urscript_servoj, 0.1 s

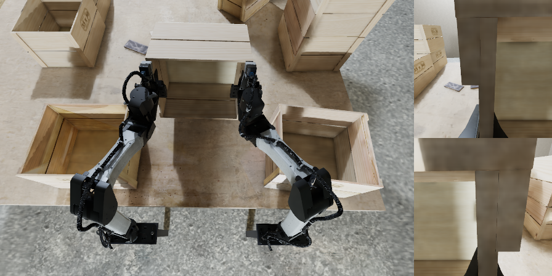R joints 26 105 85 20 27 1, 538 -132 345, 100 -2 -1, -2 -100 -1, 7. L joints -16 100 78 22 -15 1, 540 198 347, 100 -2 1, -2 -100 -1, 7. Camera 3 2 952, 41 0 -91, 1 -100 0
servoj([0.4579, 1.8268, 1.4770, 0.3453, 0.4794, 0.0124]) # right
rq_move(236) # right
servoj([-0.2836, 1.7373, 1.3552, 0.3908, -0.2646, 0.0108]) # left
rq_move(237) # left

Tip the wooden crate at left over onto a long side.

servoj([0.4294, 2.0807, 1.4552, 0.8893, 0.4156, -0.0731]) # right
rq_move(255) # right
servoj([-0.2388, 1.9837, 1.3118, 0.9350, -0.2147, 0.0406]) # left
rq_move(255) # left
